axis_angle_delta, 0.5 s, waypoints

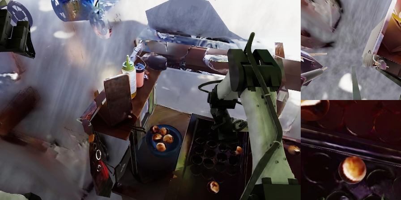R 384 -337 -213, -15 -43 -89, -98 18 7, 56. L 269 269 304, 47 0 -88, -2 -100 -1, 92. Camera -130 -11 542, 72 -1 -70, -4 -100 -3

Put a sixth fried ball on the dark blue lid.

right position: -0.5 -2.1 -4.0; rotation: -0.99 -0.01 -0.11 3.3; gripper: 5.6
left position: 0.0 0.0 0.0; rotation: -0.01 -0.99 -0.15 0.1
